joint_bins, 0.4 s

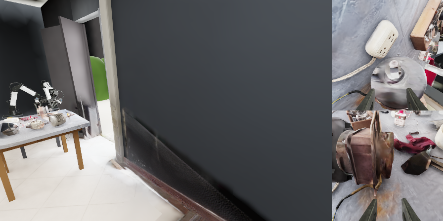R joints 77 108 65 -52 59 94, 209 35 91, 83 -24 -51, -26 -97 2, 34. L joints 6 72 42 -26 29 -58, 313 182 120, 55 -43 -72, 60 -40 69, 45. Camera 3022 -439 709, -62 73 -28, 76 65 0

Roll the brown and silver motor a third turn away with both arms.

128 142 129 137 132 133 72 128 131 117 149 132 113 121
